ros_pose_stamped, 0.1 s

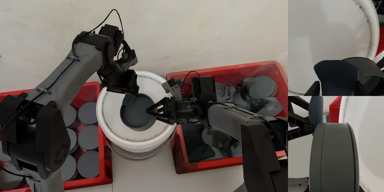R 306 -31 88, 5 95 -31, 4 -31 -95, 43. L 377 41 108, -6 -39 -92, -31 -87 39, 46. Camera 60 -4 718, 44 0 -90, -1 -100 0
right_pose: {position: {x: 0.3056, y: -0.0309, z: 0.0885}, orientation: {x: -0.809, y: -0.004, z: -0.031, w: 0.587}}
right_gripper: {position: 0.0433}
left_pose: {position: {x: 0.3771, y: 0.0409, z: 0.1080}, orientation: {x: 0.966, y: -0.161, z: 0.005, w: 0.204}}
left_gripper: {position: 0.0458}

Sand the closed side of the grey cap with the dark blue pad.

right_pose: {position: {x: 0.3082, y: -0.0309, z: 0.0877}, orientation: {x: -0.813, y: -0.013, z: -0.042, w: 0.581}}
right_gripper: {position: 0.0000}
left_pose: {position: {x: 0.3774, y: 0.0106, z: 0.1123}, orientation: {x: 0.920, y: -0.354, z: 0.016, w: 0.170}}
left_gripper: {position: 0.0041}
